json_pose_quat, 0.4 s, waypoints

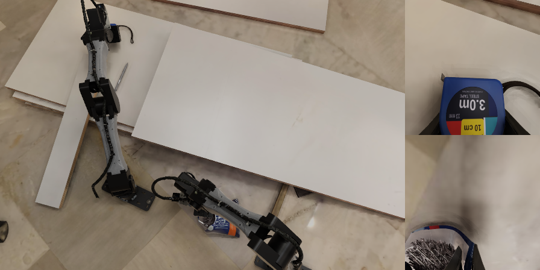R 78 25 24, -1 -6 -100, 96 28 -2, 12. L 550 691 82, 57 37 -73, 54 -84 -1, 57. Camera -19 -7 1100, 30 14 -95, 42 -91 0
{"right": {"position": [0.078, 0.025, 0.024], "rotation": [0.014, 0.600, 0.800, -0.024], "gripper": 0.012}, "left": {"position": [0.550, 0.691, 0.082], "rotation": [0.106, -0.893, -0.260, -0.353], "gripper": 0.057}}

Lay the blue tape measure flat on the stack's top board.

{"right": {"position": [0.078, 0.035, 0.028], "rotation": [0.000, 0.601, 0.799, 0.000], "gripper": 0.000}, "left": {"position": [0.554, 0.685, 0.084], "rotation": [0.091, -0.895, -0.250, -0.357], "gripper": 0.017}}
